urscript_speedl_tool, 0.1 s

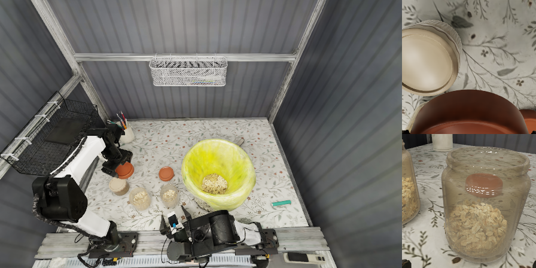R -130 835 233, -41 11 91, 91 -5 42, 93. L -377 730 405, 0 100 0, 40 0 92, 84. Camera 883, 0 76 65, 100 0 0

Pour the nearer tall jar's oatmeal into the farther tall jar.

speedl(in_tool([0.000, -0.006, 0.000, 0.00, -0.03, 0.00]), a=5) # right
rq_move(0) # right
speedl(in_tool([0.000, 0.000, 0.000, 0.00, 0.00, 0.00]), a=5) # left
rq_move(64) # left
